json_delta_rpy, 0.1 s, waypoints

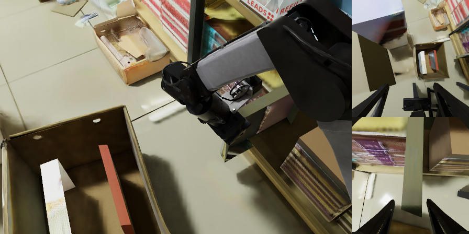R 372 -235 -199, 16 -54 -83, -95 -32 2, 67. L 274 354 171, 50 -1 -87, -2 -100 0, 92. Camera -6 14 439, 55 -16 -82, -28 -96 0

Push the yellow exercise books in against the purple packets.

{"right": {"position": {"x": -16.9, "y": 21.7, "z": -17.8}, "rotation": {"roll": 1.6, "pitch": 5.0, "yaw": -2.6}}, "left": {"position": {"x": 0.0, "y": 0.0, "z": 0.1}}}
